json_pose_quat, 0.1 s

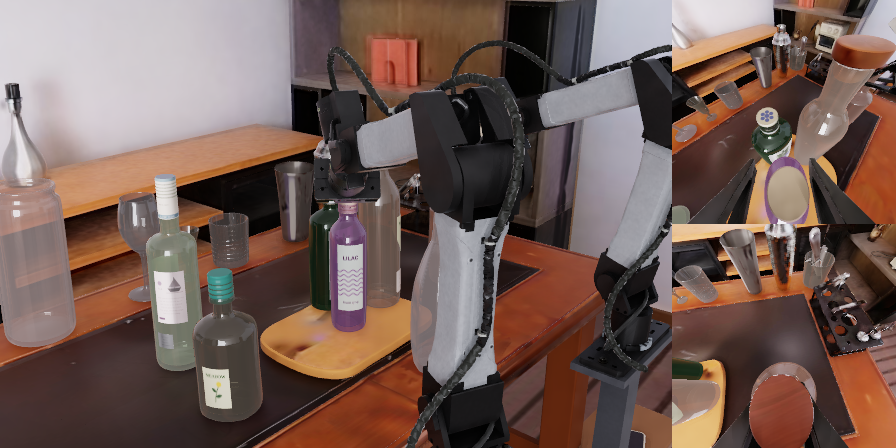R 394 -304 195, 75 -14 -65, -18 -98 0, 31. L 406 -10 243, 62 -61 -49, -70 -71 0, 53. Camera -349 820 594, 64 -69 -34, -73 -68 -1
{"right": {"position": [0.394, -0.304, 0.195], "rotation": [0.039, 0.905, -0.083, 0.416], "gripper": 0.031}, "left": {"position": [0.406, -0.010, 0.243], "rotation": [0.193, 0.798, -0.328, 0.468], "gripper": 0.053}}

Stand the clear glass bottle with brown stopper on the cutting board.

{"right": {"position": [0.394, -0.304, 0.222], "rotation": [0.042, 0.903, -0.082, 0.419], "gripper": 0.000}, "left": {"position": [0.391, 0.001, 0.227], "rotation": [0.189, 0.821, -0.323, 0.432], "gripper": 0.054}}
